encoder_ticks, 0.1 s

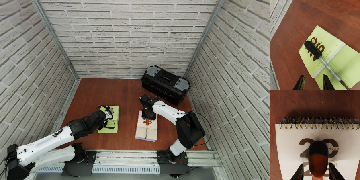R joints 33 91 60 -52 4 41, 255 -154 73, 14 1 -99, -14 -99 -3, 42. L joints -50 53 39 -38 -29 14, 219 162 157, 71 -11 -70, -60 -61 -51, 29. Camera -130 -50 876, 63 0 -77, 0 -100 1
2423,3080,2733,1453,2094,2514,42,1474,2646,2487,1612,1720,2212,29

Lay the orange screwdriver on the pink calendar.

2420,3076,2741,1427,2104,2516,56,1779,2549,2502,1508,1913,2314,30
